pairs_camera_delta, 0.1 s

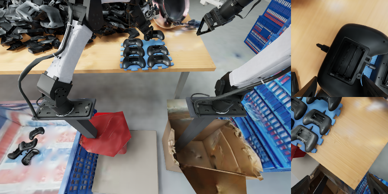R 266 -299 523, -34 16 93, 78 -50 37, 91. L 15 -389 730, 42 29 86, 50 72 -49, 71. Camera 418, 1 -59 -81

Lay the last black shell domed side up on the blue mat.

R: position x=-9 y=+0 z=-3 rotation rx=+0.6 ry=-2.6 rz=-1.0 grip=+1 | L: position x=-1 y=+1 z=+5 rotation rx=+0.3 ry=-0.3 rz=+0.1 grip=-5
